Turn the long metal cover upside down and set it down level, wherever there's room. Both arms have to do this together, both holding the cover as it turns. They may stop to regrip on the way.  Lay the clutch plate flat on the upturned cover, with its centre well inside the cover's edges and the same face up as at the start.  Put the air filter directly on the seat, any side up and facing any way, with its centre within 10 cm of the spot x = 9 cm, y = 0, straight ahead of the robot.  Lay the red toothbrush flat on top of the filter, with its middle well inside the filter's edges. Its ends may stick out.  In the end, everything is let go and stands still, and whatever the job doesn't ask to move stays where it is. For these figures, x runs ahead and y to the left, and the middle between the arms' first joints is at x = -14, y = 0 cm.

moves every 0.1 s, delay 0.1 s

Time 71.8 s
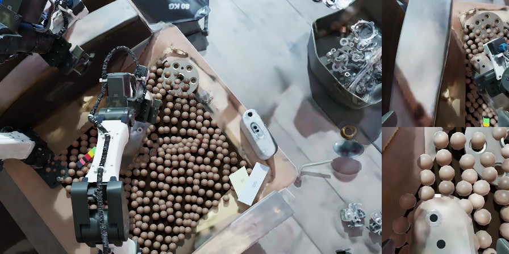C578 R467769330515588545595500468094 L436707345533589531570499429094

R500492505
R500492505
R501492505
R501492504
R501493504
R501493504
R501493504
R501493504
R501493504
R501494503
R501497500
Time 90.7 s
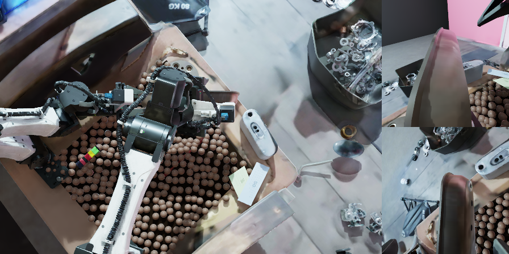C578 R514715314553572545502552415088 L482735317600504505504508400034

R496503508 L499495501
R497502507 L500495501
R497502507 L500495501
R497502507 L500495500
R497502507 L500495500
R497502507 L500495500
R497503506 L500495501
R497503506 L500495501
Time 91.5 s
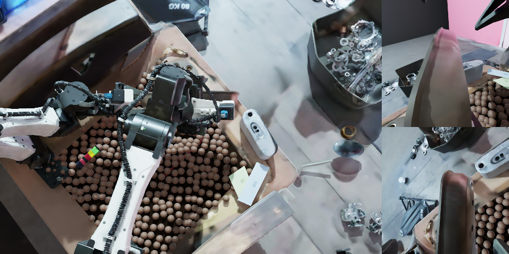C578 R513716314553572545502551414088 L482735317600504505504508400034

R497503506 L500495501
R497503506 L500495501
R502513508494498500493 L500495501
R508523509487498500493 L500495502
R513533509481498500493 L500496502
R516538505478499500500 L500497501
R516538500477500499494 L500497501
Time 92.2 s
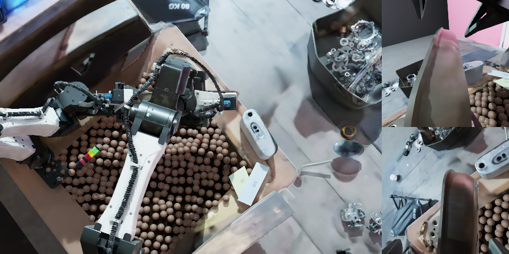C578 R516723319551578537505540408079 L482735317600504505504508400034

R518535497476501498495 L500496501
R520534495476502498494 L500497501
R522535494475502498500 L500497500
R517527490481502499460 L500497501
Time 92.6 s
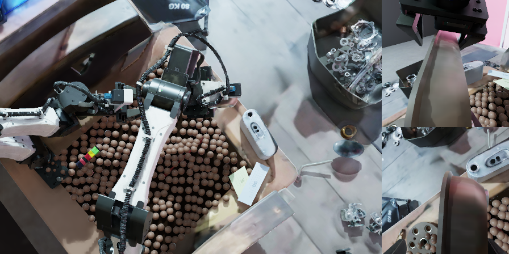C578 R519731322552583523505524403072 L482735317600504505505508400034

R511519488486502499460 L500496501
R507513489491502500463 L501493499501501498490
R506510494494501500480 L501492497501502497490
R506510495495501499481 L501492498501502497490
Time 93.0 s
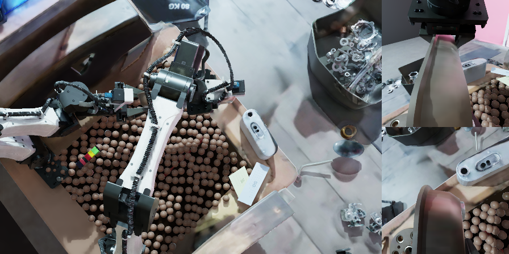C578 R521734320552584514505513401035 L481736318600505507507508401034

R506510495496501499481 L501492498501502497490
R506510495504501500490 L502492498509502498490
R507509495513501500490 L503493497517502498490
R507507495521502500490 L503492498525503498490
